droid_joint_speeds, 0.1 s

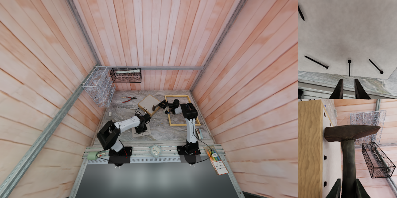R joints 8 136 67 73 -76 -83, 442 -76 93, 11 99 1, 7 -2 100, 21. L joints -46 88 53 -57 4 -67, 154 122 43, -8 -2 -100, 34 -94 -1, 17. Camera -114 66 878, 63 -2 -77, -2 -100 1

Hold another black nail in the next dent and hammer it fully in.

[-0.01, -0.33, -0.05, -0.31, 0.00, -0.03, 1.00, -0.02, 0.07, -0.10, 0.18, 0.00, -0.02, 0.80]
